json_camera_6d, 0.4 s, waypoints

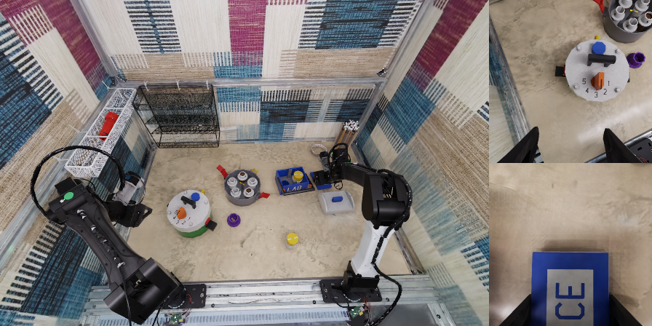R 376 77 1041, -11 20 98, 98 -15 14, 68. L -337 145 687, 24 11 97, 92 30 -26, 65. Camera 882, -1 -63 -78
{"right": {"position": [0.376, 0.077, 1.041], "rotation": [-0.172, -0.969, 0.175, 0.979, -0.150, 0.136], "gripper": 0.068}, "left": {"position": [-0.337, 0.145, 0.687], "rotation": [0.319, -0.947, 0.029, 0.917, 0.301, -0.260], "gripper": 0.065}}

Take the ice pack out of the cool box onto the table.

{"right": {"position": [0.385, 0.072, 1.047], "rotation": [-0.162, -0.976, 0.148, 0.984, -0.148, 0.104], "gripper": 0.054}, "left": {"position": [-0.337, 0.145, 0.687], "rotation": [0.319, -0.947, 0.030, 0.918, 0.301, -0.260], "gripper": 0.066}}
